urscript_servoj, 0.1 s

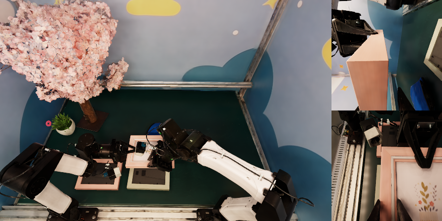R joints 48 74 63 -46 -26 -33, 160 -16 195, -1 65 -76, 100 -1 -2, 24. L joints -20 92 20 74 71 87, 219 59 167, 0 -100 -1, -4 1 -100, 36. Camera -130 -75 868, 64 0 -77, 1 -100 0
servoj([0.8419, 1.2964, 1.0948, -0.7987, -0.4488, -0.5724]) # right
rq_move(188) # right
servoj([-0.3424, 1.6118, 0.3416, 1.2918, 1.2326, 1.5112]) # left
rq_move(157) # left

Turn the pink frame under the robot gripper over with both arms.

servoj([0.8429, 1.2960, 1.0951, -0.7952, -0.4467, -0.5702]) # right
rq_move(255) # right
servoj([-0.3458, 1.5915, 0.3530, 1.2817, 1.2318, 1.5228]) # left
rq_move(255) # left
